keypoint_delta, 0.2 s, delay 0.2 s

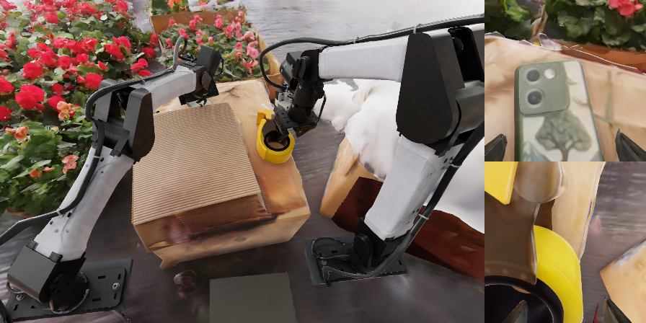R 168 490 448, -3 100 7, 94 1 35, 58. L -145 526 673, -27 70 67, 91 -5 42, 90. Camera 790, 4 82 58, 100 -5 0

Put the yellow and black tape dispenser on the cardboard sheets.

R500514500505500501497500497 L499517499499506498493502491
